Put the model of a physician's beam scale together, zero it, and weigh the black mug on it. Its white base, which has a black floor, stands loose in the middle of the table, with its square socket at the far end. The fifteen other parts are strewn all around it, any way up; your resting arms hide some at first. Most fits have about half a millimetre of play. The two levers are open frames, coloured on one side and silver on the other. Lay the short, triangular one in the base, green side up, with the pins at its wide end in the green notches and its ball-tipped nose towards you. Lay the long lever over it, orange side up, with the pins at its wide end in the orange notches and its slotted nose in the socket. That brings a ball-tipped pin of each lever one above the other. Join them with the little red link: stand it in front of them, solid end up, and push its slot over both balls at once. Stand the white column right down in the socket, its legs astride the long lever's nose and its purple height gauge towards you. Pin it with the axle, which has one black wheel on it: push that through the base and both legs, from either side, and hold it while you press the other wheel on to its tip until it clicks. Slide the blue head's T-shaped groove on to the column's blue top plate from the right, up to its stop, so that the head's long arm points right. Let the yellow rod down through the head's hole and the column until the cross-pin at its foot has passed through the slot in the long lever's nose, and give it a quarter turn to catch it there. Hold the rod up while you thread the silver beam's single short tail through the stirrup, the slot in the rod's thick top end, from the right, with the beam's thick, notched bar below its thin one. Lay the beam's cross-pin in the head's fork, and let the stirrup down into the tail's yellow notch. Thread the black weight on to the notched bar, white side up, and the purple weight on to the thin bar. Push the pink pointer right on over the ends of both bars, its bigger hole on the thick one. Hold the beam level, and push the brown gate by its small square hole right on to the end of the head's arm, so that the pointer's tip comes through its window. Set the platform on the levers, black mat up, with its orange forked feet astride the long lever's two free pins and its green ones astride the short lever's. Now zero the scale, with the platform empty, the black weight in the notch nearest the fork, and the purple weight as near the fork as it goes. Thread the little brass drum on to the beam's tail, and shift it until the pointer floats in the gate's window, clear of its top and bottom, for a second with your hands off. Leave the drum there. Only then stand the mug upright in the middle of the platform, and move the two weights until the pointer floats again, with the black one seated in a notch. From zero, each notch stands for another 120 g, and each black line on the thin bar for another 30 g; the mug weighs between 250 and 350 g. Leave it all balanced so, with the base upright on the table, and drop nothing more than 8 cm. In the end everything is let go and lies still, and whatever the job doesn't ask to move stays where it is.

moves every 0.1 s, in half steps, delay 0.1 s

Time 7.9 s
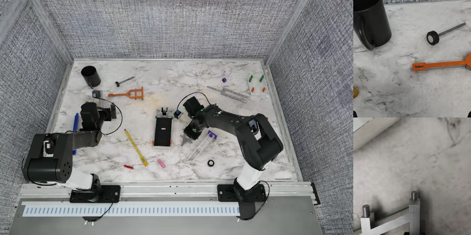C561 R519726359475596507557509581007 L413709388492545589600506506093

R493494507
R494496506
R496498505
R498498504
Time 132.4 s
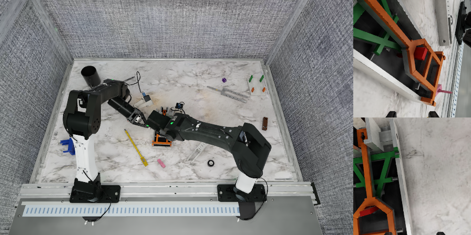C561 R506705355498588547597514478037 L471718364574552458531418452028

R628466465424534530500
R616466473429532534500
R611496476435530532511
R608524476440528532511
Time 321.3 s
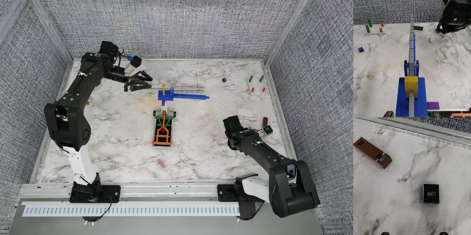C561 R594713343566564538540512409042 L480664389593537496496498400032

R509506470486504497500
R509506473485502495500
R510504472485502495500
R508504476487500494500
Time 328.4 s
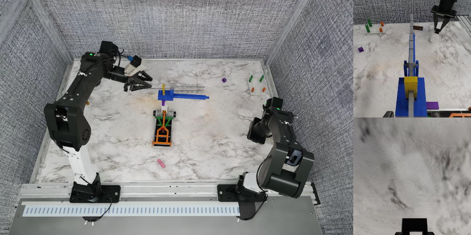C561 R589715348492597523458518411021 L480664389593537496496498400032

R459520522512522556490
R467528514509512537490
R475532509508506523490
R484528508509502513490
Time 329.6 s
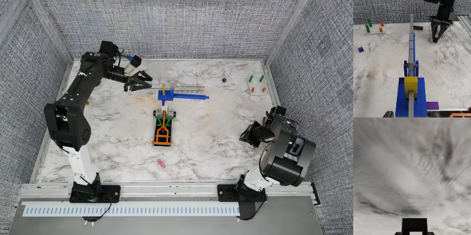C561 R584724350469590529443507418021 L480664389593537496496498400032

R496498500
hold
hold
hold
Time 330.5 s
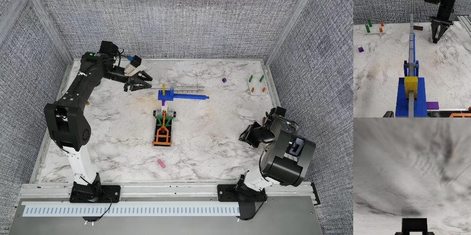C561 R584725350467590530443507418021 L480664389593537496496498400032

R499510498
R499508498
R500506500
R499504498
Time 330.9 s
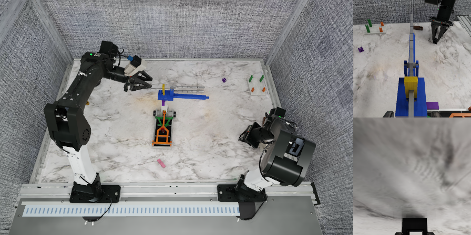C561 R584725350468589531443507418021 L480664389593537496496498400032

R499504498
R499504498
R499504498
R499504498
R499504498
R499504498
R499504498
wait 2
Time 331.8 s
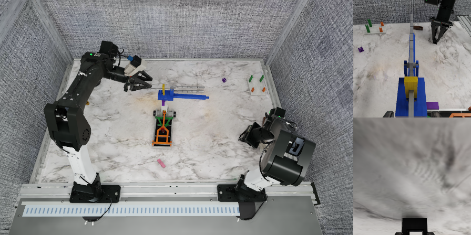C561 R584726350467589531443507418021 L480664389593537496496498400032

hold
R502502499500498500517
R502502499500498500517
R502502499500498500515
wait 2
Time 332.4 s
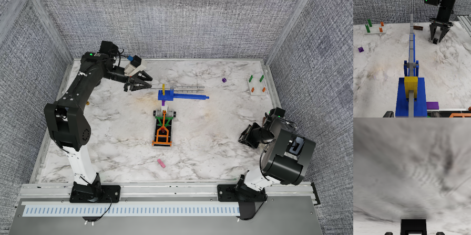C561 R583726350467590530443506418037 L480664389593537496496498400032

hold
hold
hold
hold
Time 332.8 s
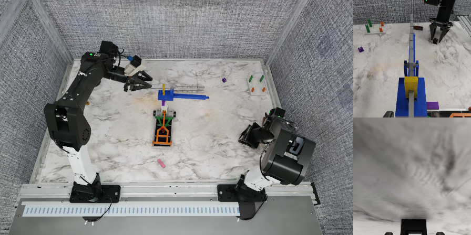C561 R583726350467590530444507418037 L480664389593537496496498400032

hold
R501486490497498502500
R502474482495496503500
R513454480500490500500
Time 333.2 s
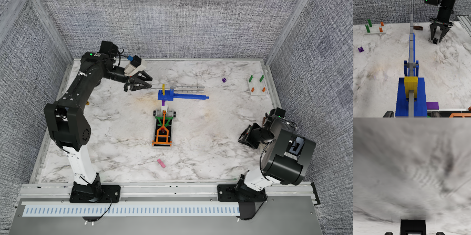C561 R584726349467590529444506417037 L480664389593537496496498400032

R523434488508484495500
R519432493520460490500
R507440493524438485500
R496454491527422483500
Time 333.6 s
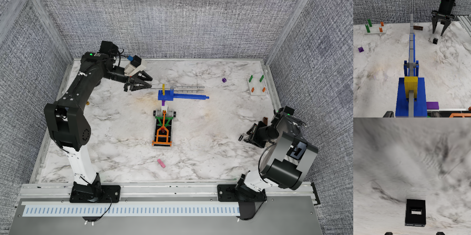C561 R588719348467589530453512413037 L480664389593537496496498400032

R493458490529414482500
R497460492534410478500
R500462496535406477500
R501468497537406476500
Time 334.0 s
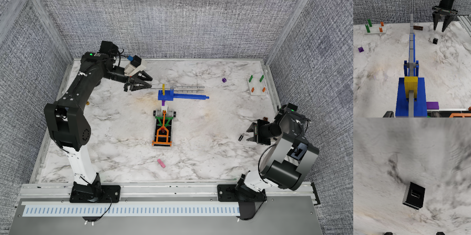C561 R588714348462588528491527404037 L480664389593537496496498400032

R502472499536406474500
R503478498538406473500
R505482497538404473500
R505486497538404473500
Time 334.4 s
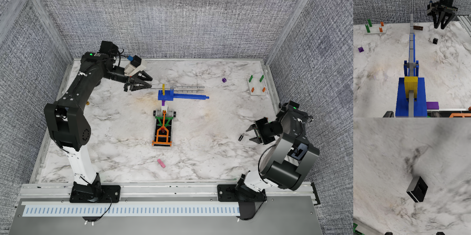C561 R588711349459587526535542416037 L480664389593537496496498400032

R504488500538404473500
R506488501538404473505
R505488504538404473505
R505488504538404473500
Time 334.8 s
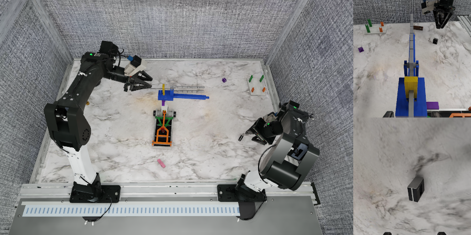C561 R588710349457587522571548449040 L480664389593537496496498400032

R503488505538404473500
R503488505538404473500
R503488505538402473500
R504488507540402474500
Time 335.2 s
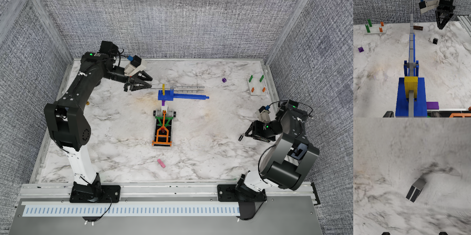C561 R587710349457589517589544494041 L480664389593537496496498400032

R504486507540402474500
R504486507540404474500
R504486507542404473500
R503488508540406474500
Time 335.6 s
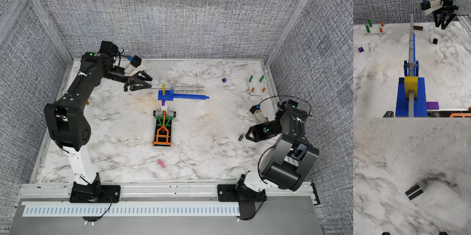C561 R586710349459590513585533541041 L480664389593537496496498400032

R502490506539408475500
R499492503532422479500
R498494501527436483500
R497496499517456486500
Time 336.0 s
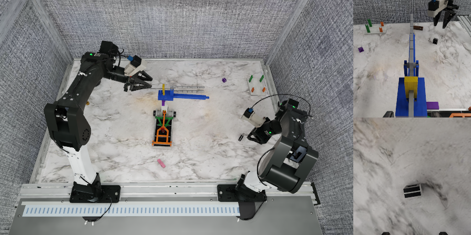C561 R586709349463592513563515576041 L480664389593537496496498400032

R497496499511474491500
R497496499506486494500
R496496500503492498500
R496496500
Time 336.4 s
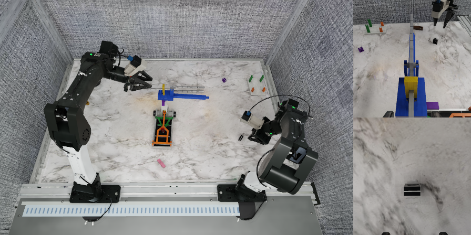C561 R586709349465593513553509584041 L480664389593537496496498400032

R496496500
R497496499
R497496499
hold
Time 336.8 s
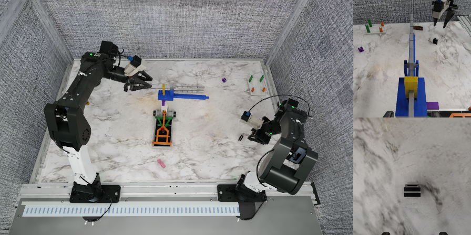C561 R586708349465593513551507585041 L480664389593537496496498400032

hold
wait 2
R494526509509500511500
R489548516517500520500
R489544516517500520500
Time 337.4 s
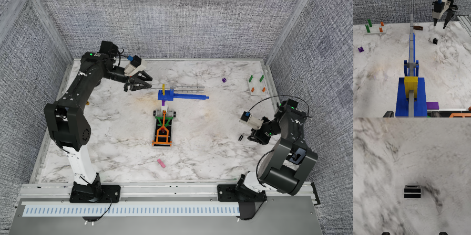C561 R585710348464592514551507586041 L480664389593537496496498400032

R492542522516502518500
R495536525515502516500
R493532519511502514500
R491526515508502512500
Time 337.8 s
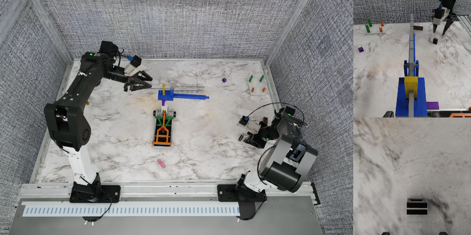C561 R584717349457588518551507586041 L480664389593537496496498400032

R489520516505500508500
R491516513505500508500
R494512509503502508500
R493506507503502508500
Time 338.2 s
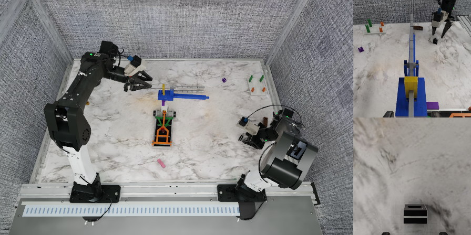C561 R583720350456587520551506586041 L480664389593537496496498400032

R495504508502502506500
R494504506502502506500
R493504504500502507500
R491510508502502506500
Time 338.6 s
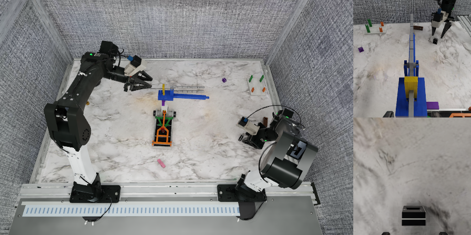C561 R583720350455587521550505586041 L480664389593537496496498400032

R492516510
R493516512
R498510511
R497510509
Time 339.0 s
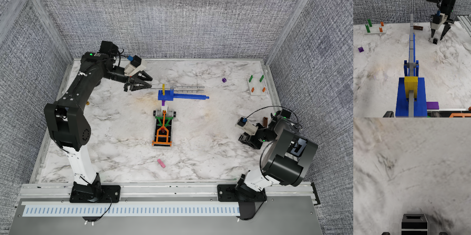C561 R582722351453586521550506586041 L480664389593537496496498400032

R493512504
R489516502
R491514501
R496508505
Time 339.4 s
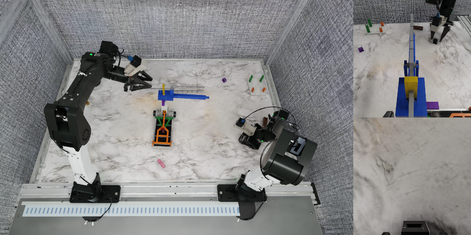C561 R581724351453586521550506586041 L480664389593537496496498400032

R500502504
R500500504
hold
hold
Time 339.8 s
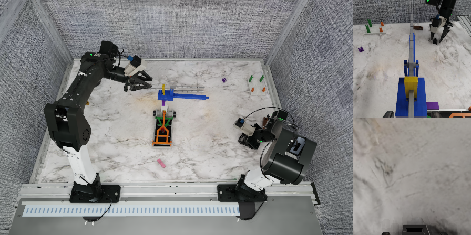C561 R581725352454586522550505586041 L480664389593537496496498400032

R501500502498502501460
R500500500498500501460
R500500500498500501480
R500500500498500501480
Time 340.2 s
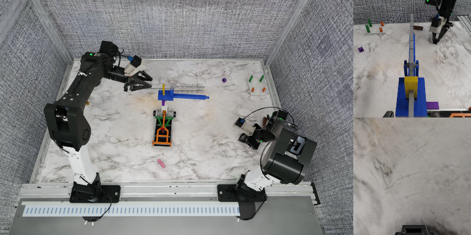C561 R580725352453586522551506586021 L480664389593537496496498400032

R501500502499500498480
hold
hold
hold
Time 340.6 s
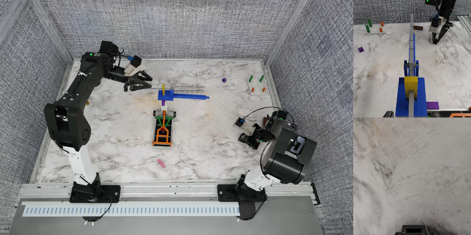C561 R580725352453585522551506586021 L480664389593537496496498400032

hold
hold
hold
hold
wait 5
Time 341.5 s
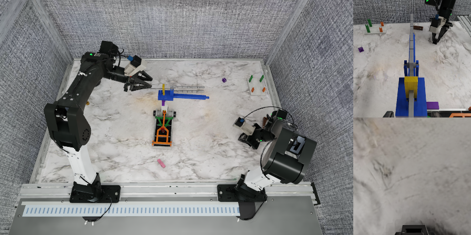C561 R580725352453586521551506586021 L480664389593537496496498400032

R500474507506500498490 L488500496482480505500
R501448516511500498490 L476498492462460508500
R481420534537494488490 L462492474448442505500
R462400548562488481490 L453468464448430500500
R443394551580484477490 L455462472450426492500
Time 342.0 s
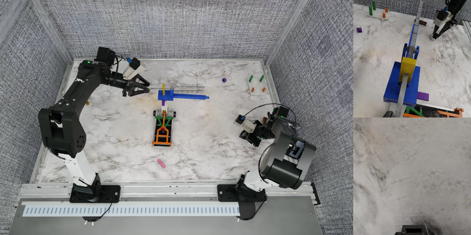C561 R580718355457586528549496587021 L475669385591541503514476404032

R438400555586482478490 L459468488447422484500
R438400562590482477490 L468488516442424476500
R440392570595482477490 L474502533437424469500
R442380573601482475490 L477502546439428461500
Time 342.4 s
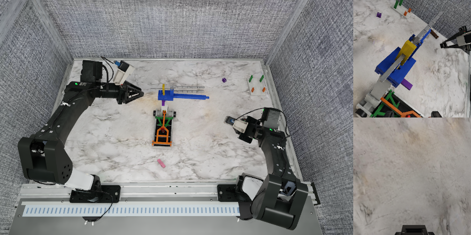C561 R568704358463575555535456583021 L468670379589540523543449425032

R445368574607482474490 L478496547442430454500
R443358570610484474490 L477482541446434447500
R441348567614484474490 L476472537452438440500
R441350560612484475490 L477456527457444433500
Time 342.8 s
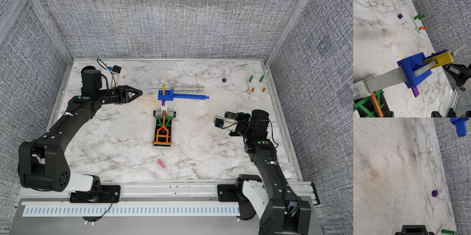C561 R556693365461550577518422560021 L465678380586535538548419466032

R442354554610484474490 L479444519463450428500
R452376550593488478490 L495438510472470427506
R460394545579490482490 L512438504479488428506
R471414540560496490490 L536462508488508441510
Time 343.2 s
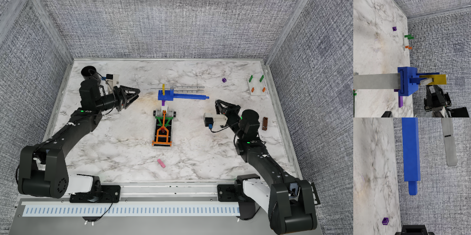C561 R545684373455525586503405530021 L464679380584520550524403498036

R476424540546498494490 L555494507492524455507
R484428527538500497490 L544496502500522471500
R495424518535502499490 L530480490508516483500
R502428506532502501490 L513458487517508489500
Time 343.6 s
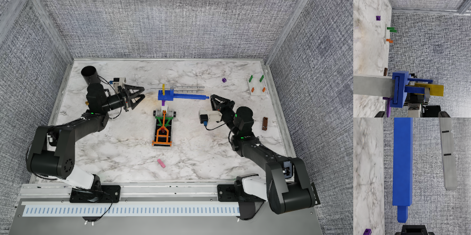C561 R541682378453519586499402520021 L470684383590508543504401510044

R502438503529502500490 L509458487517504494500
R501442502526500500490 L508468490514502496500
R501444502524500501490 L506474491512500497500
R501450502522500500490 L506476491509500496500
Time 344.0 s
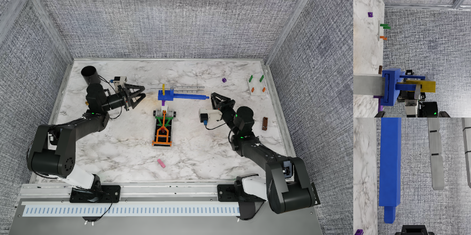C561 R542680379454515587499401516021 L471681382591504541502400506044

R501458502518500502490 L503482493508500497500
R502470499513500501490 L501488497
R502480499508500502490
R502490499
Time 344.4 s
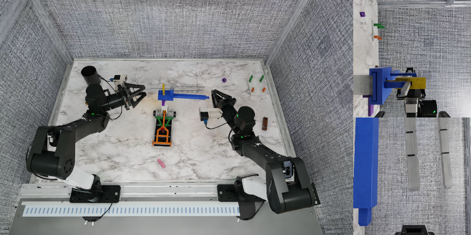C561 R541675379453508588499400508021 L472678381591501541500400502044

L498504501
hold
R499504498
R499504498
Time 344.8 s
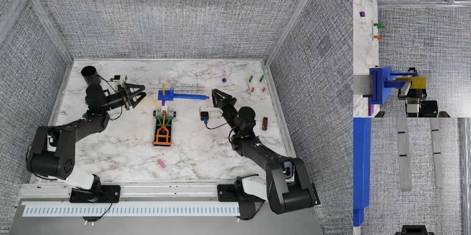C561 R541674379453506588499400507021 L472678381591501541500400502044

R499504498
R499504498
R500504500
R500504500
R500506500
R498506501
R500504500
R500504500
R500504500
R500504500
R500504500 L509502506500498500500
R500504500 L518502512
R500504500 L527502516
L532504517
L523502521
L513500520
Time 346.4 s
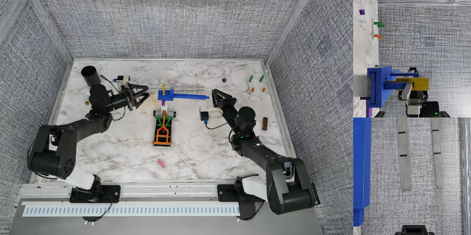C561 R541674379453506588499400507021 L476679381592502540501400503044

L505496518
L504496517
L504496514
L509496518502498499494
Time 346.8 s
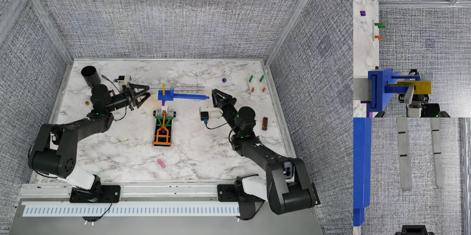C561 R541674379453506588499400507021 L476679382591502541501400503044

L514496517502498499494
L516496514502500499491
L515496512502500499494
L514496510
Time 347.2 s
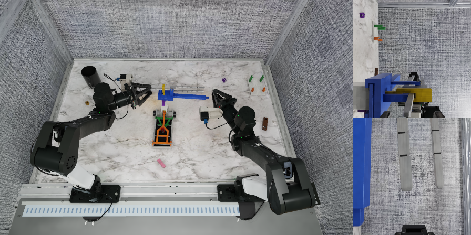C561 R541674379453506588499400507021 L478679384591502541501400503035

L514496510
L510498508
L507498507
L504498507
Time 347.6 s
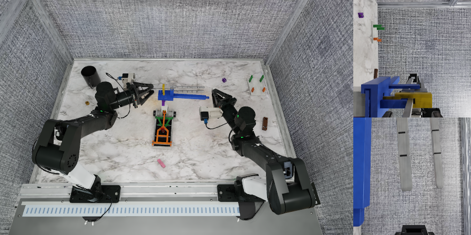C561 R541674379453506588499400507021 L480679385591502541501400503033

L505496504
L505496504
L505496504
L503496505
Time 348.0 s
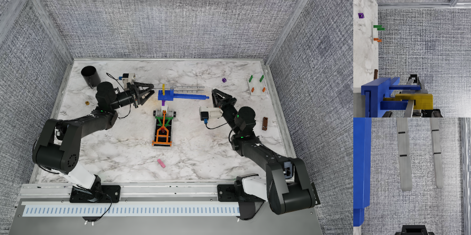C561 R541674379453506588499400507021 L480679385591502542501400503033

L503496505
L502498503
hold
hold
